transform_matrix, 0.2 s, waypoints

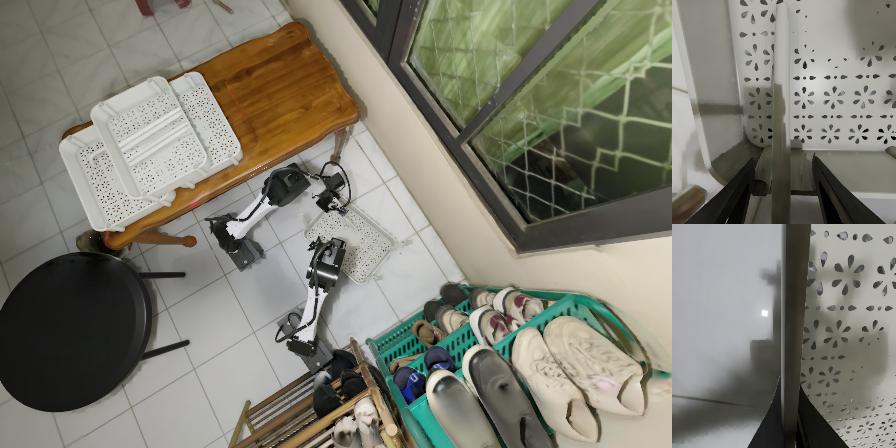R 267 -27 65, 4 15 -99, 98 21 7, 4. L 431 165 99, 8 -24 -97, -98 -18 -3, 56. Camera 236 -124 1402, 12 16 -98, 79 -62 0
right matrix: -0.218 0.975 0.038 0.267 0.965 0.210 0.155 -0.027 0.143 0.070 -0.987 0.065; gripper: 0.004
left matrix: 0.166 -0.983 0.075 0.431 -0.955 -0.179 -0.237 0.165 0.247 -0.033 -0.969 0.099; gripper: 0.056

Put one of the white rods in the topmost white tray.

right matrix: -0.224 0.975 0.017 0.263 0.962 0.218 0.168 -0.028 0.160 0.054 -0.986 0.058; gripper: 0.000
left matrix: 0.168 -0.984 0.067 0.429 -0.948 -0.180 -0.262 0.162 0.270 -0.019 -0.963 0.097
